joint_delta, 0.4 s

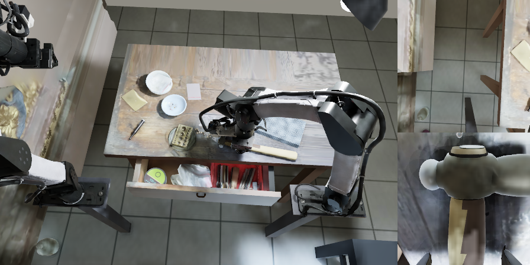R joints 55 111 71 -53 0 -25, 187 -130 19, -2 -3 -100, 99 -17 -2, 52. L joints 13 78 98 -86 5 10, 273 450 304, 43 2 -90, 4 -100 0, 92. Camera -214 8 886, 45 1 -89, 3 -100 1

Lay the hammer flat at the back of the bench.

R500499493519498495460
